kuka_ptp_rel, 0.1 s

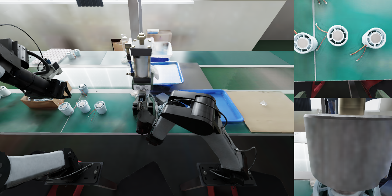R joints 64 133 54 86 64 -8, 332 33 111, 100 0 5, 0 -100 4, 54. L joints 23 69 71 -70 10 22, 246 385 221, 40 -1 -92, 0 -100 1, 75. Camera -79 11 565, 67 0 -74, 1 -100 0

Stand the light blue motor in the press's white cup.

R: PTP_REL {A1 -0.03, A2 0.35, A3 0.06, A4 0.04, A5 0.04, A6 0.33}
R: GRIP(42.2)
L: GRIP(75.6)
